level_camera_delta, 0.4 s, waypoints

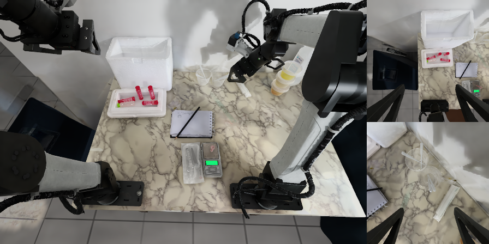R 202 465 507, -38 87 32, 67 2 74, 94. L -260 258 365, 2 90 44, 100 -1 -4, 94. Camera 573, -1 85 52, 100 1 0

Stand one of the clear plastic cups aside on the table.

R484510517504496504500
